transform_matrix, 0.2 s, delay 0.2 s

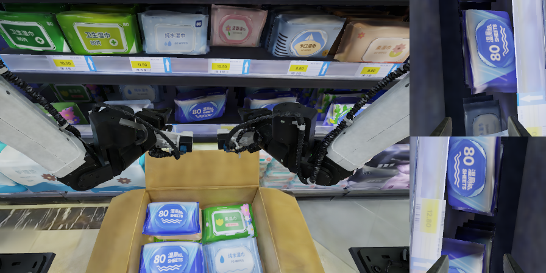R 341 -111 96, 90 38 -22, 20 9 97, 50. L 339 94 100, 89 -43 -17, -16 8 -98, 51. Camera -73 2 431, 72 -2 -70, -2 -100 1
right matrix: -0.390 0.203 0.898 0.341 0.921 0.091 0.379 -0.111 -0.005 0.975 -0.222 0.096; gripper: 0.050
left matrix: -0.437 -0.156 0.886 0.339 -0.900 0.077 -0.430 0.094 -0.001 -0.985 -0.175 0.100; gripper: 0.051

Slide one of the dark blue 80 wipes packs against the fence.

right matrix: -0.294 0.098 0.951 0.412 0.956 0.039 0.291 -0.105 -0.009 0.994 -0.105 0.097
left matrix: -0.298 -0.081 0.951 0.390 -0.954 0.031 -0.297 0.099 -0.005 -0.996 -0.087 0.101; gripper: 0.050
